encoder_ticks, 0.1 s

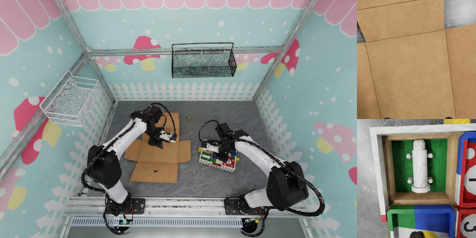R joints 21 85 58 -57 -9 -50, 240 -184 78, 3 18 -98, 95 -31 -2, 0. L joints -24 99 85 -70 18 77, 292 122 137, -3 -32 -95, -98 20 -4, 44. Camera -89 23 881, 59 1 -80, 1 -100 -1
2287,3011,2710,1396,1943,1476,0,1776,3175,3018,1254,2248,2927,44

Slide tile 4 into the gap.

2296,3014,2666,1456,1969,1507,0,1894,3151,2979,1213,2292,3042,44
